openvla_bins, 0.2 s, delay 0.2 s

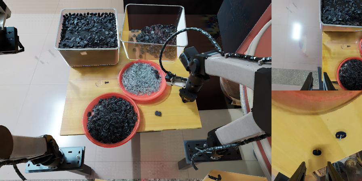R 222 29 758, 0 50 87, 54 -73 42, 37. L -364 -128 535, -2 3 100, 100 -8 2, 20. Camera 714, 0 -50 -87

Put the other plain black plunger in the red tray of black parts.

128 135 136 128 128 128 103 128 128 128 128 128 128 56
